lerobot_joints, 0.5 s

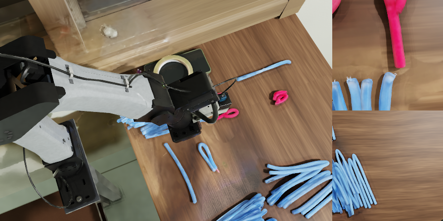R joints -14 78 99 -83 -5 -10, 280 -272 313, 48 -3 -88, -3 -100 1, 92. L joints -3 88 39 -21 0 2, 300 201 14, 35 -3 -94, -9 -100 -1, 16. Camera 154 4 758, 13 32 -94, 92 -38 0
{"right_j1.pos": -13.6, "right_j2.pos": 77.7, "right_j3.pos": 98.9, "right_j4.pos": -82.9, "right_j5.pos": -5.0, "right_j6.pos": -10.4, "right_grip.pos": 100, "left_j1.pos": -3.4, "left_j2.pos": 87.6, "left_j3.pos": 38.9, "left_j4.pos": -20.6, "left_j5.pos": 0.2, "left_j6.pos": 1.9, "left_grip.pos": 17}

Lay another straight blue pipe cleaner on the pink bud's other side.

{"right_j1.pos": -13.6, "right_j2.pos": 77.7, "right_j3.pos": 98.9, "right_j4.pos": -82.9, "right_j5.pos": -5.0, "right_j6.pos": -10.4, "right_grip.pos": 100, "left_j1.pos": -3.2, "left_j2.pos": 88.6, "left_j3.pos": 39.7, "left_j4.pos": -21.2, "left_j5.pos": 0.3, "left_j6.pos": 2.7, "left_grip.pos": 14}
